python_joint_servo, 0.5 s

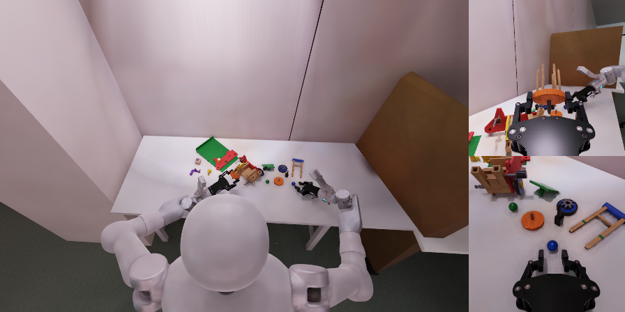R joints 24 48 -16 -66 24 14 56, 553 -345 33, 61 61 -51, 70 -71 0, 30. L joints -56 41 93 -81 -73 -47 -19, 505 10 179, 47 -81 34, -87 -50 1, 53. Camera -122 -31 1109, 63 4 -78, 4 -100 -1
right.servo_j([0.416, 0.836, -0.273, -1.157, 0.426, 0.251, 0.972])
right.gripper.move(0.030)
left.servo_j([-0.975, 0.723, 1.623, -1.419, -1.279, -0.812, -0.323])
left.gripper.move(0.053)

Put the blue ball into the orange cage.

right.servo_j([0.465, 0.784, -0.307, -1.103, 0.398, 0.233, 0.960])
left.gripper.move(0.042)
